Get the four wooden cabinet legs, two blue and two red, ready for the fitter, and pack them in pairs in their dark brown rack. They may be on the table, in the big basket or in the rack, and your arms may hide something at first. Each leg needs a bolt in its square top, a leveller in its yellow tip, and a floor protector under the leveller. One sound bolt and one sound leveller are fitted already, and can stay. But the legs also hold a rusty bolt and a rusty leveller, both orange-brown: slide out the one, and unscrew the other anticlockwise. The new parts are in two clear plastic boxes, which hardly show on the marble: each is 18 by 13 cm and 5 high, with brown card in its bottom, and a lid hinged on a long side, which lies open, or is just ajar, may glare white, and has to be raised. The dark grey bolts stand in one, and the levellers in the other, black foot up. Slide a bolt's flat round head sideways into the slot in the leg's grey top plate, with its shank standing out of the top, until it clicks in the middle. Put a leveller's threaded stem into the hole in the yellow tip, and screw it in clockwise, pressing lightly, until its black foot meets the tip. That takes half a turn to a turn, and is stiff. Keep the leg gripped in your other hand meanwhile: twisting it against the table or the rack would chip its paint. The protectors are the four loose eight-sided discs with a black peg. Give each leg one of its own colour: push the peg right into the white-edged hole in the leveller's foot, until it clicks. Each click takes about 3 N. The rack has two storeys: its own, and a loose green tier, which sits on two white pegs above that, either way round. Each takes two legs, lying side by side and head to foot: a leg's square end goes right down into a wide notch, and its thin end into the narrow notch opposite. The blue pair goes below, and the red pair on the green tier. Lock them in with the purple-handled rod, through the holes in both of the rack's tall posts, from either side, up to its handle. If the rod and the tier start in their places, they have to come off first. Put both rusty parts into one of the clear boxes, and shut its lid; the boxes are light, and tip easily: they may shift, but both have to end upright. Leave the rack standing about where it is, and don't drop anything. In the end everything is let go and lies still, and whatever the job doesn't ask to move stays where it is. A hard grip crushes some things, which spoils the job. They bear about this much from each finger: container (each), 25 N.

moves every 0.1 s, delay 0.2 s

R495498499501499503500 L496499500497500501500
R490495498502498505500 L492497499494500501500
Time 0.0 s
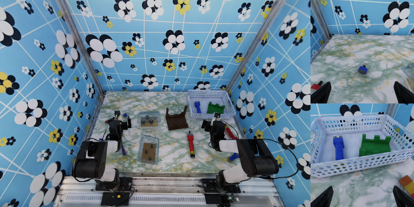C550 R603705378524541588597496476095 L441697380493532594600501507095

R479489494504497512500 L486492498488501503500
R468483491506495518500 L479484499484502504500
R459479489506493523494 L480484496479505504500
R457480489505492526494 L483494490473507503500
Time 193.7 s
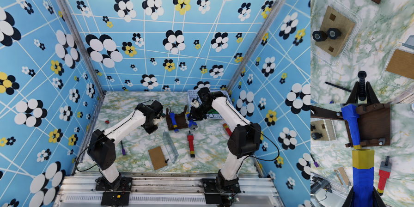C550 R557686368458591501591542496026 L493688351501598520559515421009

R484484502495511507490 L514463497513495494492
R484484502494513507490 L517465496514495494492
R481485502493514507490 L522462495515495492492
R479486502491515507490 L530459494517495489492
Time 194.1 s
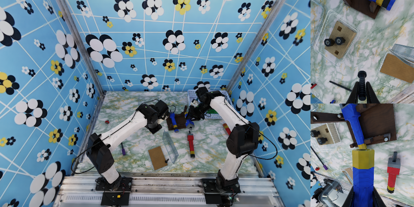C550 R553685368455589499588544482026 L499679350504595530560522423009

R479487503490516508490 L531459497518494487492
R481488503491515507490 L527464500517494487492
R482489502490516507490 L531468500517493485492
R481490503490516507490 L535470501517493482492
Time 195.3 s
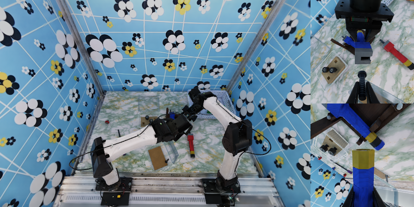C550 R542687366447584493567537436026 L531667344528574561572525435009

R493496502499503504490 L518503504506495488492
R494495501499502504490 L514501504505495490492
R494495501500501504490 L510502504504496492492
R495494501501500504490 L508503504504496493492
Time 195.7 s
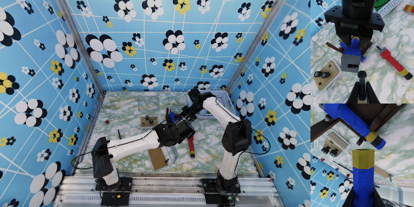C550 R541688367446584493564536432026 L536671343532570564575522438009

R495494501501499503490 L507506503503497495492
R496494500501499503490 L506507502503497495492
R496494500501499503490 L506507502503497495492
R496494501501499503490 L505505502503497495492
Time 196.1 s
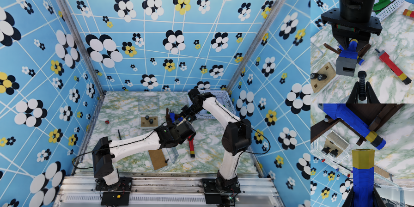C550 R541688367445583493563536432026 L537672344533568565577521439009

R497494501 L504502502503498496492
R498495501 L503499502502498496492
R499496502 L502499502502498497492
R499496502 L502500502502498497492
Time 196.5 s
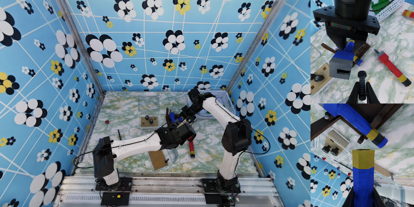C550 R540687366444582492563537432026 L538674344534567566577520440009

R499497502 L502499502502498497492
R500497502 L501500501502498498492
hold
hold
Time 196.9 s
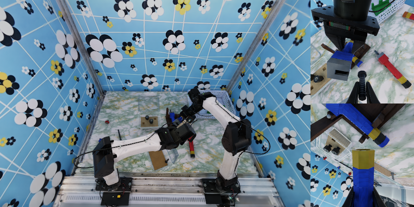C550 R540686367443582493563538432026 L539674344534566567578520441009

hold
hold
hold
hold
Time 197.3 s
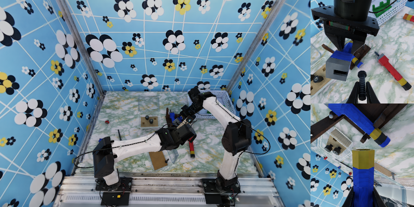C550 R539686367443582494563538432026 L539674344534565568579520442009

L499500500
L498499501
L496499502500501499492
L494498504
L493496505501502498492
L494490506502502497492
L495486506502502496492
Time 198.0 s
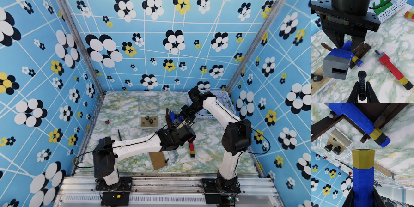C550 R539686367443582494563539433026 L538677344533566568578521441009

L497484505502502495492
L498485502501503496492
L498488501500503497492
L498489501500502497492
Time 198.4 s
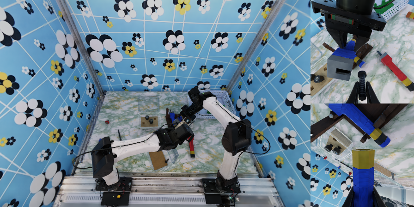C550 R539686367443582494563539433026 L537676346534564569579521442009

L499489501500502497492
L499489501500502497492
L499490501501502497492
L500493500
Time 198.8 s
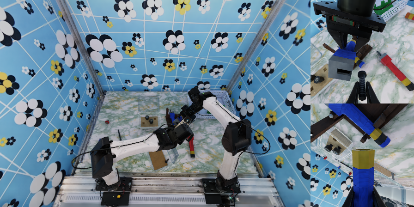C550 R539686367443582494563539433026 L537675346535564568578519441009

L500497500
hold
L500502500
L500502500
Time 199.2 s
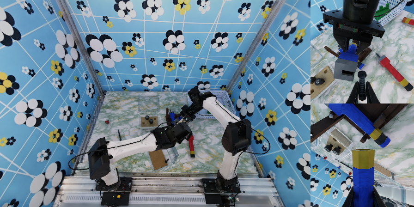C550 R539686367443582494563539433026 L537672346538563568578518440009

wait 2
L499501501
L499501502
L497500504500499501492
L496499505
L496498506
L496498505
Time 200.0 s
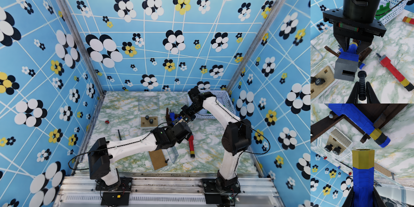C550 R539686367443582494563539433026 L536673347537563568578519440009

L498499505
L499500505
L500500505
L501500505
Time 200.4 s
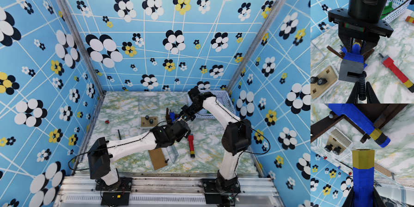C550 R539686367443582494563539433026 L535673349536563569578519441009

L499499505501500500492
L498497506
L496496507501499500492
L494494507501498501492
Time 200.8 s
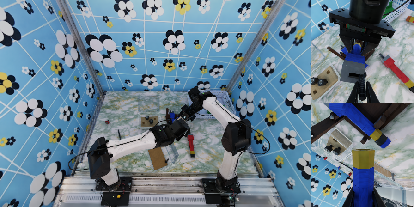C550 R540686368443582494563539433026 L534673349537563568578519440009

R500499498 L494494507
R500499497 L493492507502497501492
R500499497 L491490509503496501492
R500499497 L490489510503496502492
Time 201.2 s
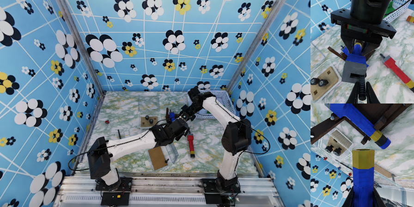C550 R540686368443582494563539433026 L534673350537563568578519440009

R500499497 L488488511504495502492
R500499497 L488487511504495502492
R500499497 L487486511504495502492
R500499497 L486484513505494503492
R500500498 L484483514505493503492
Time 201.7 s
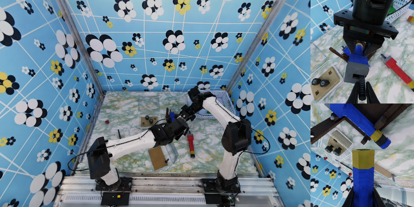C550 R539686368443582494563539433026 L533672351536563569578520440009

R501500498 L483482515505492503492
R501500498 L482481516506492502492
L482481516506492503492
L485483513506493502492
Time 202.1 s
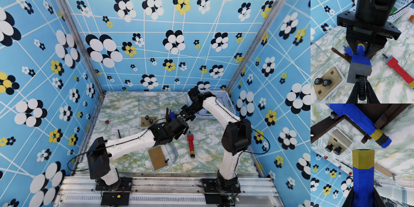C550 R539686367443582494563539433026 L532671352534563570578522442009

L485483513506493502492
L485482514506492502492
L485483514506492502492
L485483514506492501492
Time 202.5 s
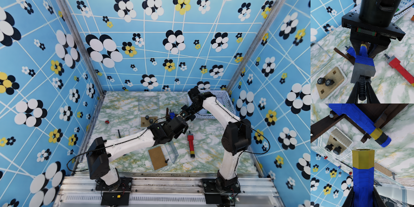C550 R539686367442581493562539432026 L532671352534563570578523441009

R502501500 L487486512505493500492
R502501500 L489488511504494500492
L490488510503495500492
L491490509503495499492
L493492508502496498492
L494493507501497498492
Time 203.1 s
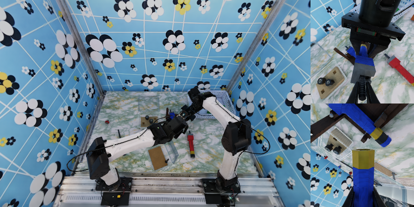C550 R539686367442581493562539432026 L532671352534563569577523441009

L496495506501497498492
L497497504500498497492
L497497504501498498492
L498497503500498497492
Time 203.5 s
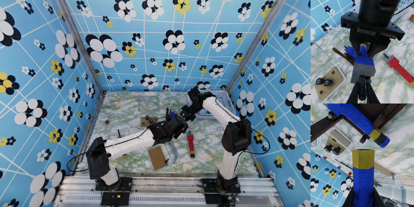C550 R540686367443582493563538432026 L532671352536564568577521440009

R498498501 L498497503500498497492
R498497501 L498496503500498498492
R498498501 L497496503501498498492
R497497501 L497496503501498498492
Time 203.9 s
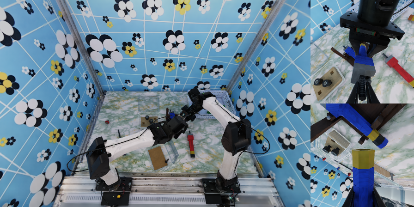C550 R540687367444583493564537432026 L532672352537564568577520439009

R498497501 L497496503501498498492
R498497501 L497496503501498498492
R498497501 L497496503
R498498501 L498496503
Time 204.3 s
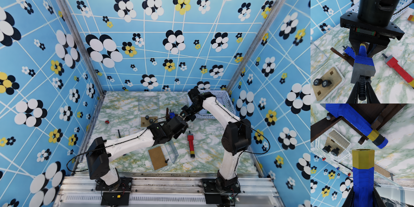C550 R540687367444583493563538432026 L532672352537564568577520439009

L498498502
L498498502
L499498502
L499499502
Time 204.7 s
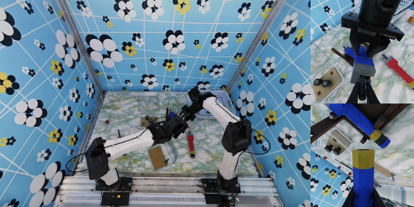C550 R539686367443582494563539433026 L532671352537563568578519440009

L499499502
L499499502
L499499502
L499499502
L499499501
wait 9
L499499501500499500515
L499499501500499500516
L500500501500499500513
L503502497
R499500502 L503502497
